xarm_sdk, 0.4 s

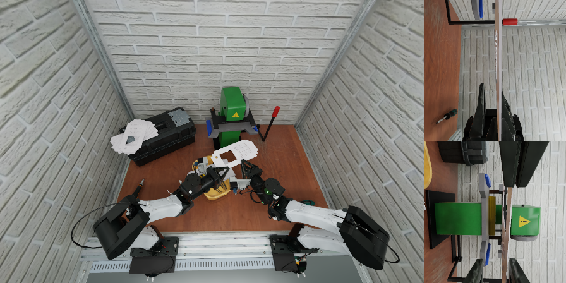R 297 -86 222, 91 42 -3, 2 2 100, 25. L 262 -7 231, 57 -82 1, -1 0 100, 2. Camera -105 83 900, 62 -3 -79, -2 -100 3
right.set_servo_cartesian([297.2, -86.5, 222.1, 91.8, 0.7, 114.9])
right.set_gripper_position(229)
left.set_servo_cartesian([262.4, -6.9, 231.1, 89.6, -0.2, 34.5])
left.set_gripper_position(19)

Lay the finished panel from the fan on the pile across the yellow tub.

right.set_servo_cartesian([298.4, -83.4, 231.6, 90.0, 0.4, 115.4])
right.set_gripper_position(4)
left.set_servo_cartesian([262.1, -6.9, 229.5, 90.0, 0.1, 34.9])
left.set_gripper_position(147)
